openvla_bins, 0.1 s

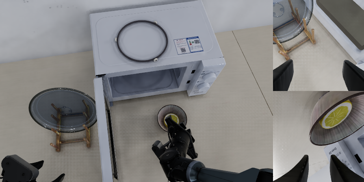R 172 134 802, 34 -30 89, -57 -82 -6, 27. L -240 225 612, 31 -17 93, 87 45 -21, 66. Camera 886, 0 -42 -91

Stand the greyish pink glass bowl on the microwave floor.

129 128 128 128 129 128 71 128 128 128 128 128 128 169
